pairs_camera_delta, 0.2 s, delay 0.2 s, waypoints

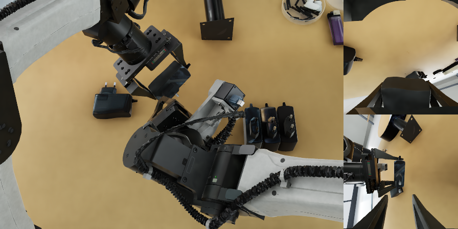R 3 -7 638, -17 -54 82, 67 55 50, 47. L -9 -68 711, 55 48 68, 70 -71 -7, 78. Camera 701, -10 -38 -92

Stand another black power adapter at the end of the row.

R: position x=-4 y=-16 z=+13 rotation rx=+0.1 ry=+1.0 rz=+1.5 grip=+1 | L: position x=-2 y=+0 z=+1 rotation rx=-0.2 ry=-0.2 rz=-0.1 grip=-5
